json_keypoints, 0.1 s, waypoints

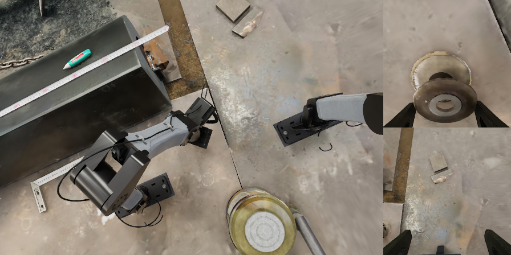R 271 -349 415, 48 -2 -88, -3 -100 1, 92. L 122 57 46, 0 0 -100, -68 -74 0, 73. Camera -3 -10 855, 19 8 -98, -40 -90 -15
{"right": {"points": [213.3, -346.1, 520.1, 272.7, -292.6, 414.5, 269.3, -404.7, 415.3]}, "left": {"points": [121.5, 57.3, 165.6, 90.1, 23.0, 45.5, 153.2, 91.8, 45.7]}}

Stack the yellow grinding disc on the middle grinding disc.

{"right": {"points": [213.3, -346.1, 520.2, 272.8, -292.5, 414.6, 269.4, -404.6, 415.5]}, "left": {"points": [131.1, 55.3, 150.2, 114.7, 36.1, 30.0, 149.9, 74.6, 30.4]}}
